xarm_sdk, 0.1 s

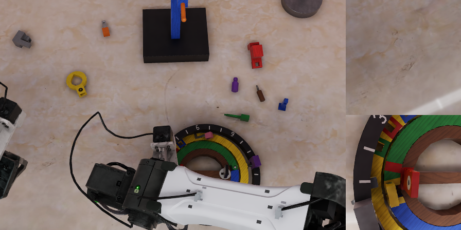R 165 -5 72, 32 -17 -93, 2 -98 18, 26. L 200 283 131, 38 -18 -91, -41 -91 1, 31. Camera -6 -1 845, 39 0 -92, 0 -100 0
right.set_servo_cartesian([165.1, -5.1, 71.7, 169.0, -18.3, 4.6])
right.set_gripper_position(239)
left.set_servo_cartesian([199.6, 282.7, 131.4, 179.5, -25.1, -24.3])
left.set_gripper_position(276)

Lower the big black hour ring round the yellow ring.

right.set_servo_cartesian([160.8, -1.7, 95.4, 172.0, -26.1, 3.9])
right.set_gripper_position(236)
left.set_servo_cartesian([199.7, 282.6, 131.5, 179.5, -25.1, -24.3])
left.set_gripper_position(268)
